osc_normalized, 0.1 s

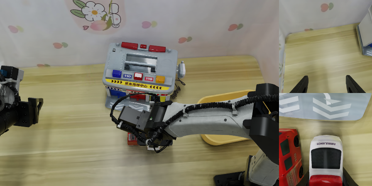R 183 -55 25, 24 -5 -97, -17 -99 1, 41. L 284 288 180, 71 -19 -68, -26 -96 0, 62. Camera -47 25 752, 48 -7 -88, -14 -99 0

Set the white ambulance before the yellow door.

[0.000, 0.000, 0.000, 0.000, 0.000, 0.000, 1.00, 0.000, 0.000, 0.000, 0.000, 0.000, 0.000, -0.32]
